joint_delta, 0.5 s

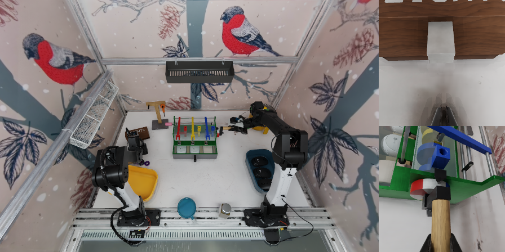R joints -1 115 94 -49 -47 -91, 447 -189 138, 23 74 -64, 94 0 34, 18. L joints 9 98 37 17 -5 -5, 389 380 18, 68 19 -70, 27 -96 0, 6. Camera -150 55 848, 66 1 -75, 0 -100 -1

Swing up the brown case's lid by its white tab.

R500500500500500500486 L501501502513497499501
